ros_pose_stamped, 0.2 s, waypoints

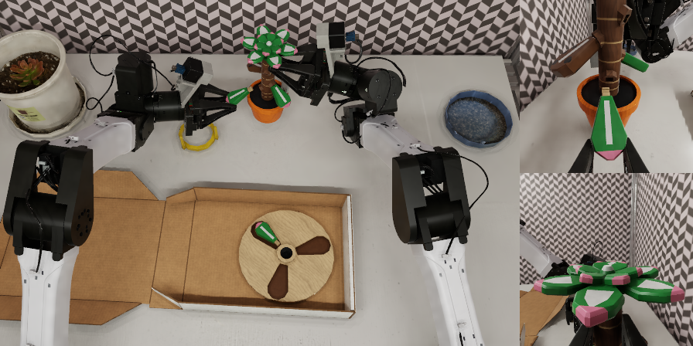R 559 -28 192, 9 96 25, 100 -8 -2, 24. L 546 62 90, 19 -97 -16, -98 -19 2, 25. Camera -1 -5 851, 46 1 -89, 1 -100 0
right_pose: {position: {x: 0.5587, y: -0.0282, z: 0.1921}, orientation: {x: -0.456, y: -0.409, z: -0.577, w: 0.540}}
right_gripper: {position: 0.0239}
left_pose: {position: {x: 0.5456, y: 0.0620, z: 0.0899}, orientation: {x: 0.592, y: -0.479, z: 0.497, w: 0.416}}
left_gripper: {position: 0.0249}

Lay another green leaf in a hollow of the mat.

right_pose: {position: {x: 0.5579, y: -0.0284, z: 0.1915}, orientation: {x: -0.455, y: -0.411, z: -0.576, w: 0.541}}
right_gripper: {position: 0.0117}
left_pose: {position: {x: 0.5390, y: 0.0691, z: 0.0893}, orientation: {x: 0.593, y: -0.479, z: 0.495, w: 0.417}}
left_gripper: {position: 0.0182}
